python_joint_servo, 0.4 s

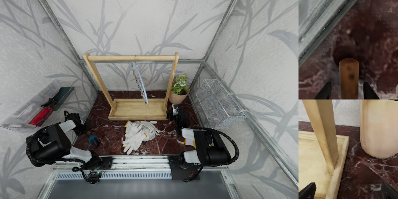R joints 3 85 20 42 -6 -4, 378 -272 109, 91 13 -38, 16 -99 3, 92. L joints 37 91 43 -27 -3 -7, 235 486 23, 18 19 -96, 68 -73 -1, 43. Camera -48 -58 798, 63 -1 -77, -1 -100 0
right.servo_j([0.052, 1.481, 0.345, 0.738, -0.098, -0.070])
right.gripper.move(0.092)
left.servo_j([0.640, 1.585, 0.745, -0.465, -0.046, -0.116])
left.gripper.move(0.043)

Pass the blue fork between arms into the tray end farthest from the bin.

left.servo_j([0.638, 1.585, 0.732, -0.458, -0.043, -0.117])
left.gripper.move(0.042)
